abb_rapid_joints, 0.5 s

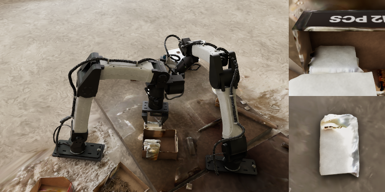R joints 24 130 112 -59 -33 -62, 410 -41 95, -5 57 -82, 100 1 -5, 89. L joints -70 106 91 -80 11 -74, 81 5 132, -20 2 -98, 7 -100 -3, 56. Camera -579 -34 919, 72 9 -69, 12 -99 0
T_ROB_R: MoveAbsJ [23.6,129.6,111.5,-59.2,-32.6,-62.0], vmax, fine, tool0;
T_ROB_R: g_MoveTo 89.2;
T_ROB_L: MoveAbsJ [-70.1,105.6,91.1,-80.2,10.7,-73.9], vmax, fine, tool0;
T_ROB_L: g_MoveTo 55.8;

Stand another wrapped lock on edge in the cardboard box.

T_ROB_R: MoveAbsJ [21.4,131.2,91.7,-22.6,-56.8,-59.4], vmax, fine, tool0;
T_ROB_R: g_MoveTo 90.3;
T_ROB_L: MoveAbsJ [-65.6,109.3,79.3,-69.1,21.1,-68.4], vmax, fine, tool0;
T_ROB_L: g_MoveTo 29.6;
